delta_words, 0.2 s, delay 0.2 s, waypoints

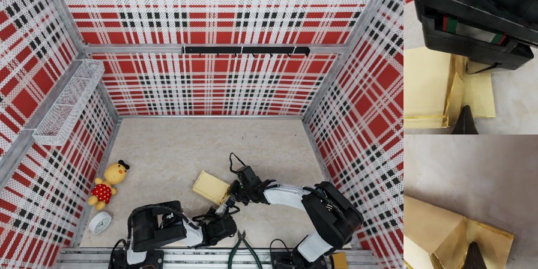R 132 895 357, -44 86 26, 74 51 -43, 0. L 92 889 299, 34 51 79, 83 22 -51, 0. Camera 911, 0 78 62, 100 0 0

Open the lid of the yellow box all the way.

R right 2 down 6 near 4 tipnear 1 tipright 1 L left 12 down 2 away 2 tipaway 0
